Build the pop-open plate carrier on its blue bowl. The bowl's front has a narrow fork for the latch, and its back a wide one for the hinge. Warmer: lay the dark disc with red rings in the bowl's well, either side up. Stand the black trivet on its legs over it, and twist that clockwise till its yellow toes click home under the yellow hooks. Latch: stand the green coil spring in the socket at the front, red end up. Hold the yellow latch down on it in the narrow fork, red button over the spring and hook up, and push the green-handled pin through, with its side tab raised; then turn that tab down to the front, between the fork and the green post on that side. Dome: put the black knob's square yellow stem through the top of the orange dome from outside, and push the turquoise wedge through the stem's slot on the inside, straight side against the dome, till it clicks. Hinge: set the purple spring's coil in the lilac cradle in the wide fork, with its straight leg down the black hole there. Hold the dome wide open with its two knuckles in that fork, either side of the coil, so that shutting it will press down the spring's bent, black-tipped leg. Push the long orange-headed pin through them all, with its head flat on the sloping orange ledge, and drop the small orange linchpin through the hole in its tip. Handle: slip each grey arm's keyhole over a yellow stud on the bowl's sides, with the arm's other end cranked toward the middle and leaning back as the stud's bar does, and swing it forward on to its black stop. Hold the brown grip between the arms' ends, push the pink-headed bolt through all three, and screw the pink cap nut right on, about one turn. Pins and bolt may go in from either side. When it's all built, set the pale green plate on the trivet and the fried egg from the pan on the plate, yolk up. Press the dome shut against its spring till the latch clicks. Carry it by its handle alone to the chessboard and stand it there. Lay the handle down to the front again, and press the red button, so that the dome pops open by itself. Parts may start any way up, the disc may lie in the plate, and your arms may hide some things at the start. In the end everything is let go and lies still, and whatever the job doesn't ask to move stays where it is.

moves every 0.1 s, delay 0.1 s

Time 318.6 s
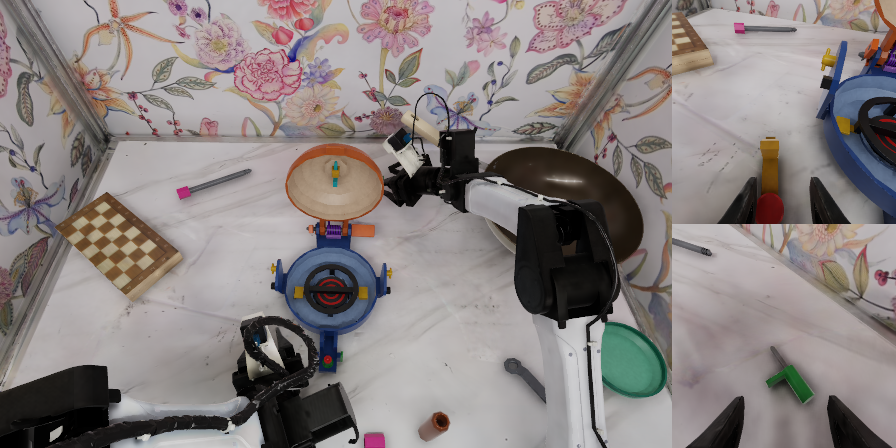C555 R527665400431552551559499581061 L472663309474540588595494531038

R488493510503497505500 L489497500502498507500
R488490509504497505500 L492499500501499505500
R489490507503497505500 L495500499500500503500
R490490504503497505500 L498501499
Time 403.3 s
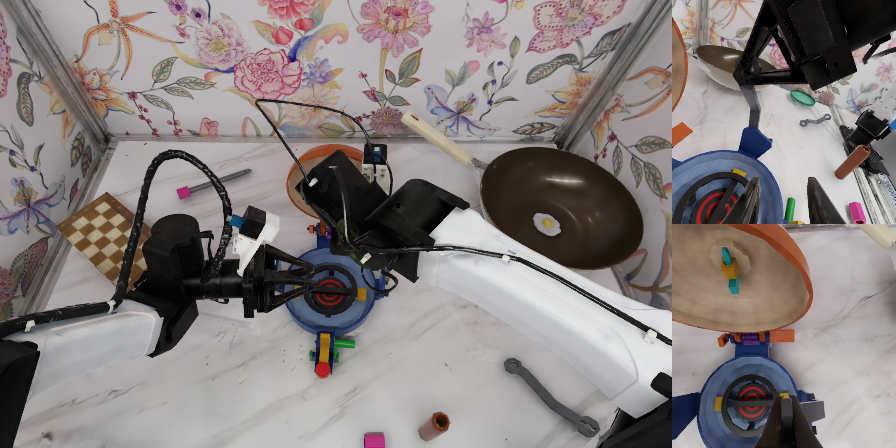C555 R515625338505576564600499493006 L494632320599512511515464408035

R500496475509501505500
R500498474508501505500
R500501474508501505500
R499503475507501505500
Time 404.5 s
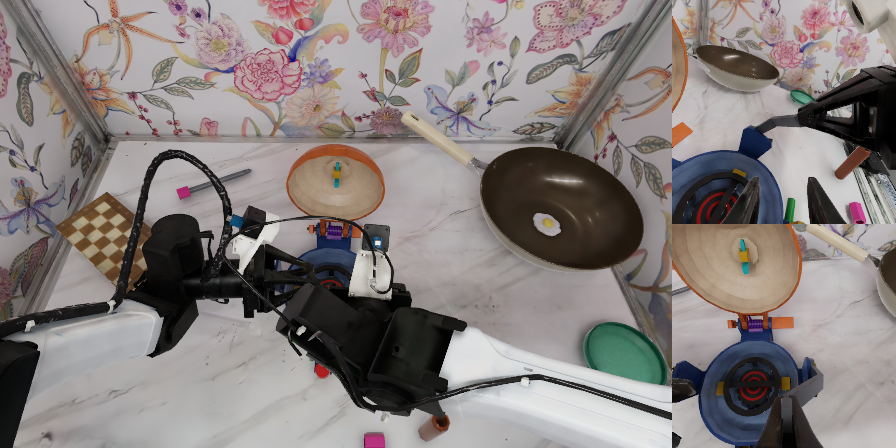C555 R514630317505553584600502492006 L494632320599512511515464408035

R499525481502499504500
R499525484500498504500
R500522488498498504500
R500522490496498503500
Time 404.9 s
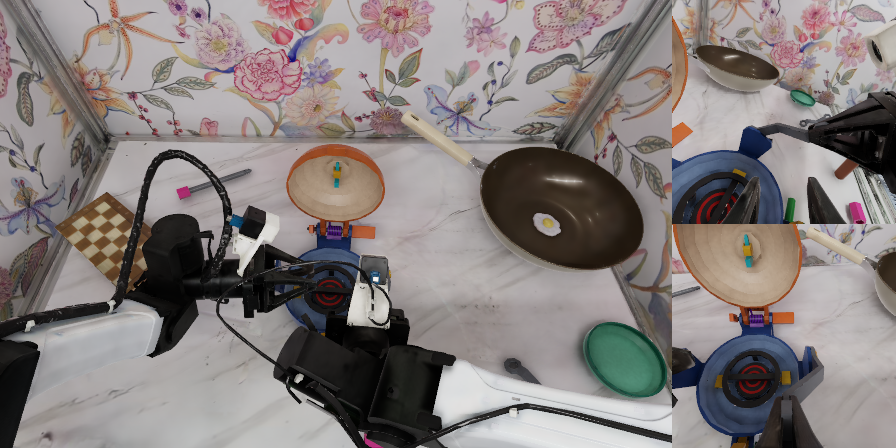C555 R514634313505547588600502494006 L494632320599512511515464408035

R501522490495498503500
R501523490494498502500
R502523491494498502500
R502523491492497501500
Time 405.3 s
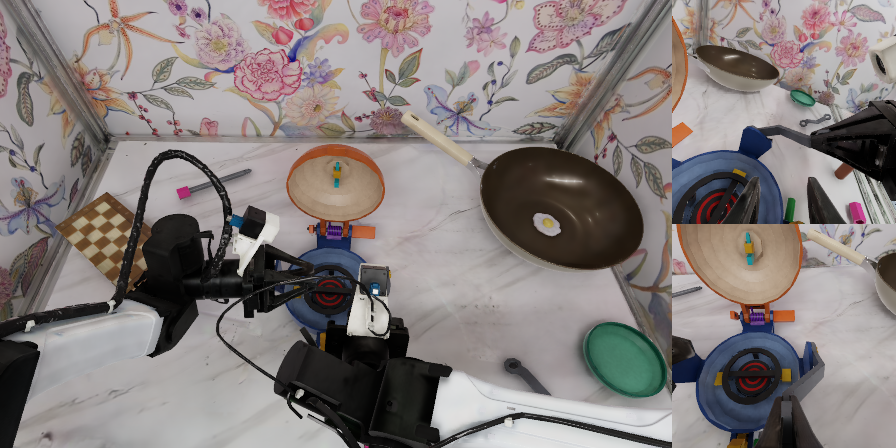C555 R513635312504546589600502494006 L494632320599512511515464408035

R503525491492497499500
R503526491491497499500
R503525491491497499500
R503523492491497499500
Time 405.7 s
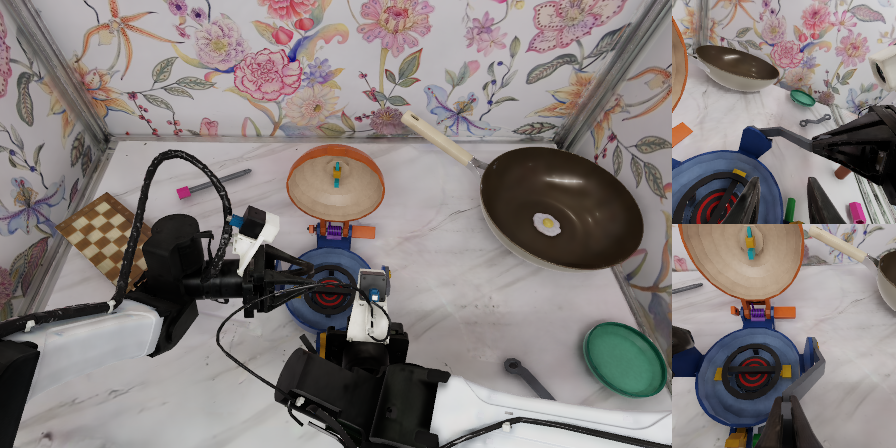C555 R513636311504546589600501495006 L494632320599512511515464408035

R503522493492497499500
R503521493492498499500
R503521493492498499500
R503520494492498499500
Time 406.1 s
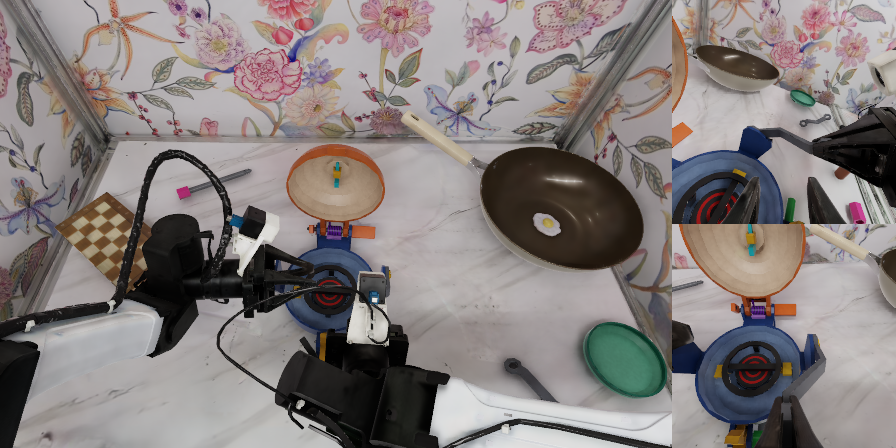C555 R513637310503547588600502496006 L494632320599512511515464408035

R503519494492498499500
R503514496494499499500
R503506500
R503502501
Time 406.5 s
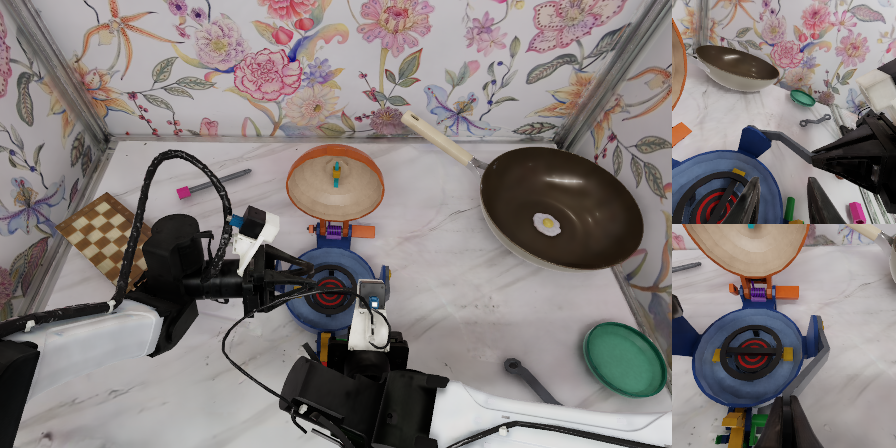C555 R513642308501553585600501498007 L494632320599512511515464408035

R503501502
R503500502
R503500502
R502499502
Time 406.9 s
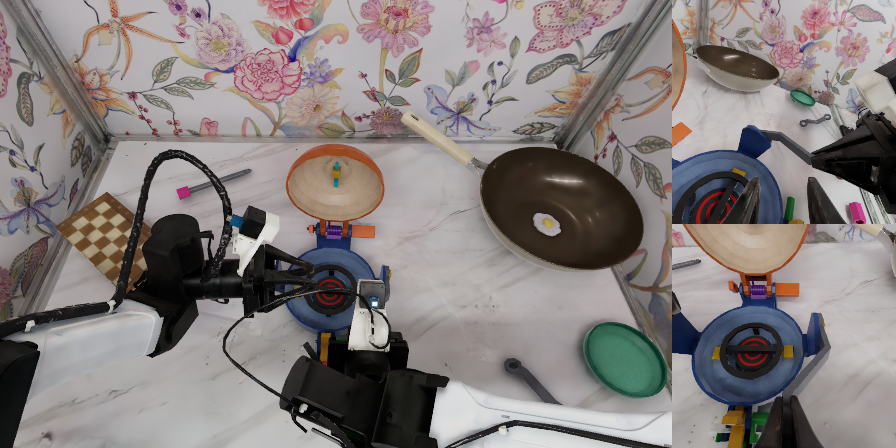C555 R513642308501554584600501498007 L494632320599512511515464408035

R502499502
R502499502
R501498502
R501497501
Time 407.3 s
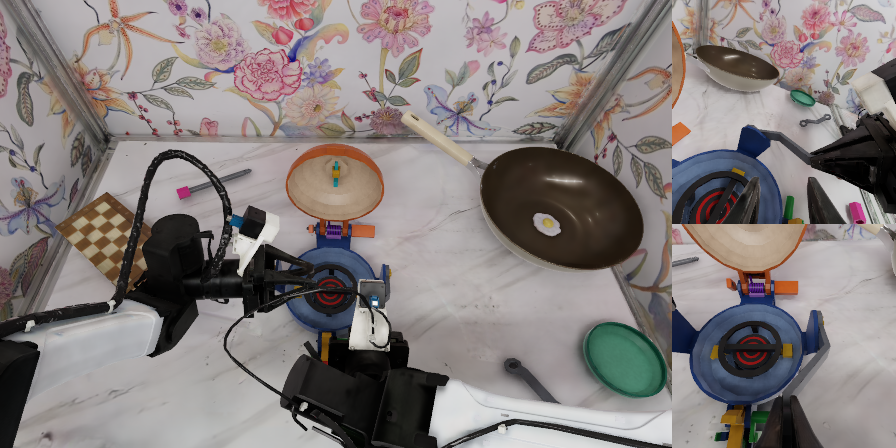C555 R514643308501554584600501498007 L494631320599512511515464408035

R501497501
R501497501
R501497501502500499514
R501497501502500499513
R500496500502500500508
R497494499
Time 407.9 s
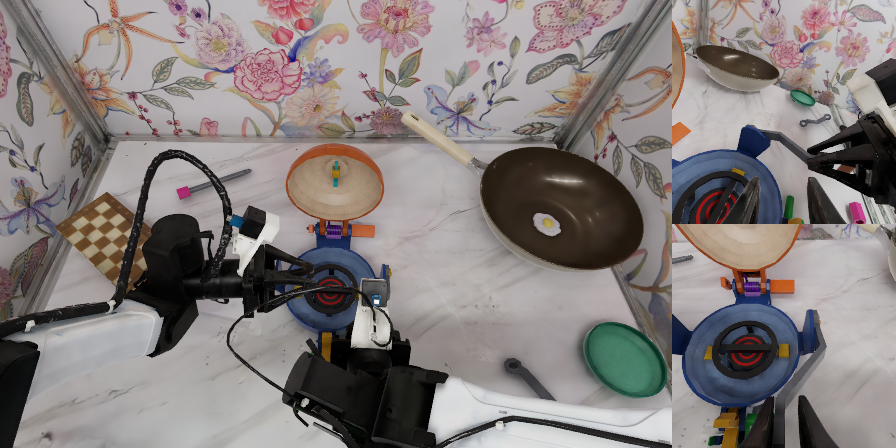C555 R515644309503555584600500497019 L494632320599512511515464408035

R497494499
R497494499
R498492496 L500498502495495504510
R497490491 L500496503490491507510
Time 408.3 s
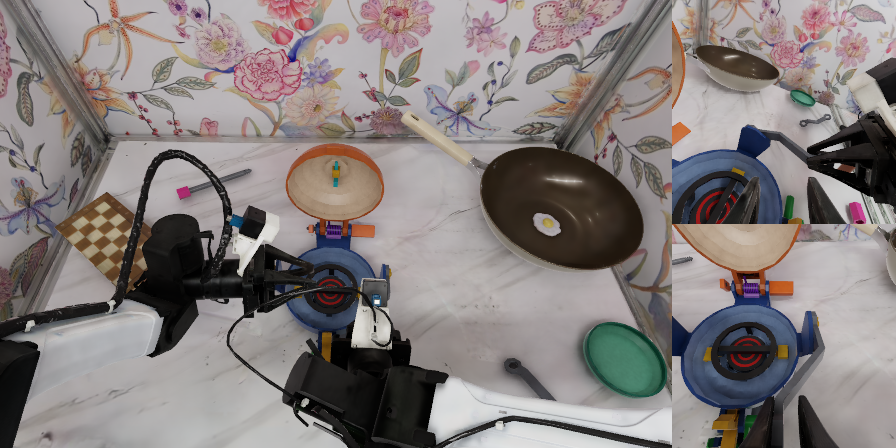C555 R515643309503554584600500496019 L494632320598513512516464408037

R497487485 L498491507486487510506
R498483482 L496492510483485511500
R499479479 L493496515479483513500
R501478477 L491500516475482514500
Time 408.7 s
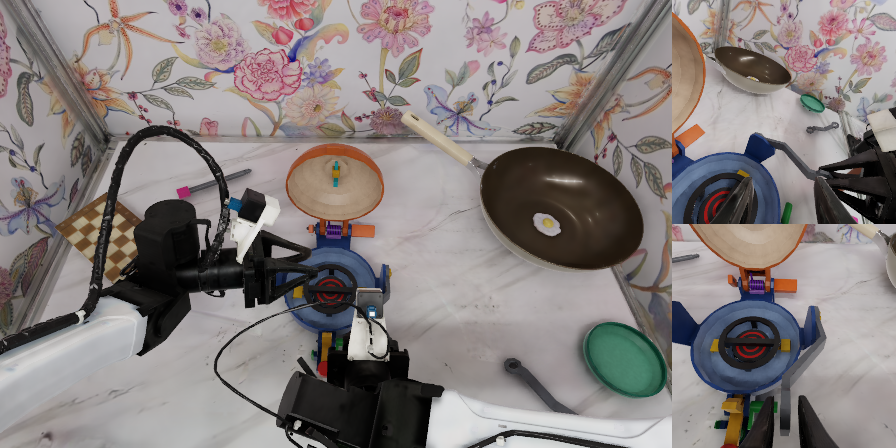C555 R513642304502553585600498499019 L494624323596519522528460413045

R506477476494497500522 L490500516474482515500
R511477475489493498522 L489499514474482515500
R524478476484491496512 L489500512475482514500
R533482475481489495500 L488502510476483514500
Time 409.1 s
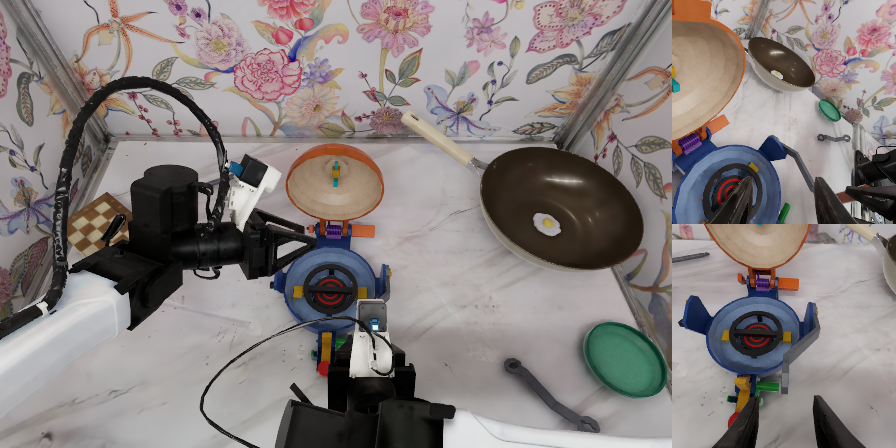C555 R514636298499556583600498502041 L492618330588534533547450427045

R531490478483489494500 L489507505479486512500
R535496480483489493500 L490507505480487511500
R540503482483488491500 L491510506480488511500
R544506484482488490500 L492509507481488511500
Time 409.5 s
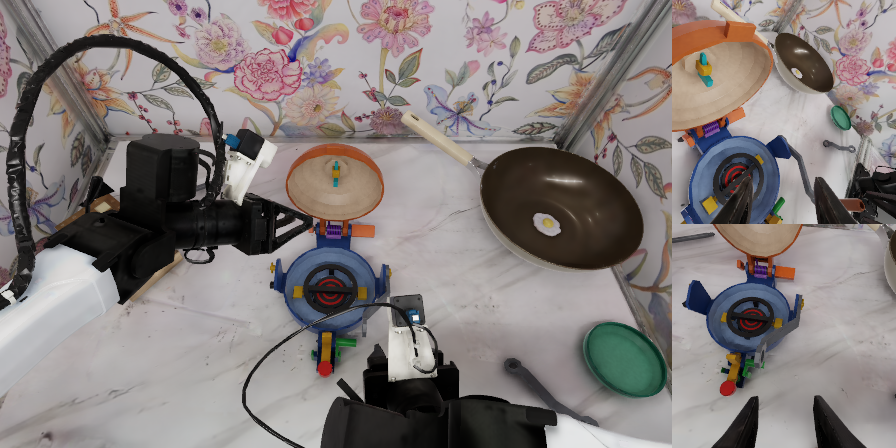C555 R523629293493566575599497512041 L490613333580546539560445442045

R546506485482487491500 L491507508481488511500
R545507485482486492500 L491507507481488511500
R543510485482486492500 L491508507481488510500
R542512485482484492500 L491509506481488511500
